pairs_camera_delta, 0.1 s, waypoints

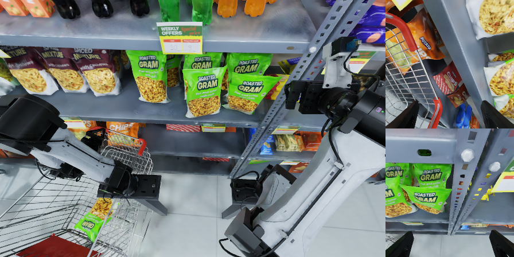R 287 -101 448, 3 -46 89, 100 1 -4, 95. L -377 38 733, 11 -53 84, 45 -72 -52, 82. Camera 651, 0 -51 -86

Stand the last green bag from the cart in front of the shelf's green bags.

R: position x=+0 y=+0 z=+0 | L: position x=-19 y=+19 z=+7 rotation rx=-3.8 ry=+0.4 rz=-7.5 grip=+3
